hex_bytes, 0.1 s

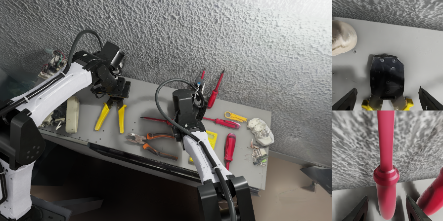R 116 718 328, 34 58 74, 92 -5 -39, 53. L -196 713 352, 4 99 16, 99 -2 -14, 86. Camera 750, 0 93 36, 100 0 0

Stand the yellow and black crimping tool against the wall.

80080080080080080069A7FB7FF8088008008000B5
